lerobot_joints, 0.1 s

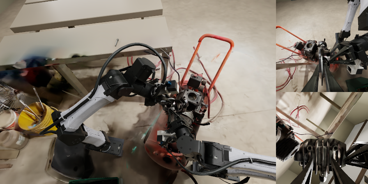R joints 87 56 42 -9 60 -103, 160 -45 737, 88 43 -20, -9 57 82, 40. L joints -48 83 100 -63 26 31, 191 -8 807, 10 -75 -65, -99 -6 -9, 12. Camera -86 8 1343, 47 18 -87, 20 -98 -9
{"right_j1.pos": 86.9, "right_j2.pos": 56.5, "right_j3.pos": 42.4, "right_j4.pos": -9.0, "right_j5.pos": 59.5, "right_j6.pos": -103.4, "right_grip.pos": 44, "left_j1.pos": -47.9, "left_j2.pos": 83.4, "left_j3.pos": 99.9, "left_j4.pos": -63.0, "left_j5.pos": 26.3, "left_j6.pos": 31.0, "left_grip.pos": 13}

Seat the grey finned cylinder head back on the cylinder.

{"right_j1.pos": 87.0, "right_j2.pos": 56.5, "right_j3.pos": 42.7, "right_j4.pos": -9.0, "right_j5.pos": 59.7, "right_j6.pos": -103.3, "right_grip.pos": 0, "left_j1.pos": -47.9, "left_j2.pos": 83.3, "left_j3.pos": 99.5, "left_j4.pos": -63.5, "left_j5.pos": 25.9, "left_j6.pos": 30.8, "left_grip.pos": 31}
